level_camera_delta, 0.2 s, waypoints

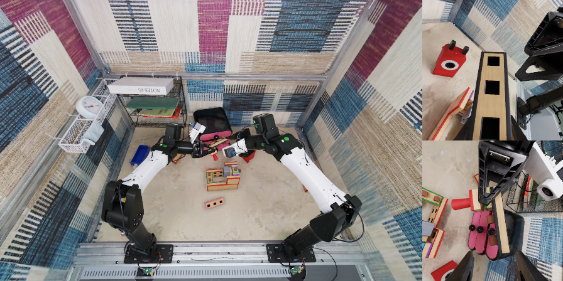R 87 603 468, -69 60 42, -29 -75 60, 47. L 4 650 470, 96 24 10, 24 -64 -73, 31. Camera 911, 1 78 63, 100 -1 0

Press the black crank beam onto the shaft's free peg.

R516498495501500496501 L502500495499503499469
